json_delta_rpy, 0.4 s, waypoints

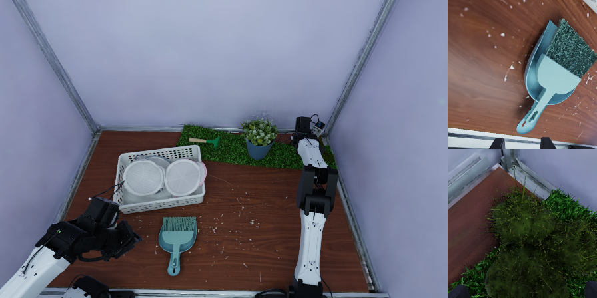R 604 -455 57, 46 -51 -72, -73 -68 2, 92. L 146 200 135, 25 -35 -90, 53 -73 43, 29. Camera -107 -77 907, 63 1 -77, 2 -100 0

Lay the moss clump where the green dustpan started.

{"right": {"position": {"x": 3.0, "y": -4.3, "z": -21.5}, "rotation": {"roll": -0.3, "pitch": -0.2, "yaw": -0.4}}, "left": {"position": {"x": -0.1, "y": 0.0, "z": 0.0}, "grip": 0.32}}
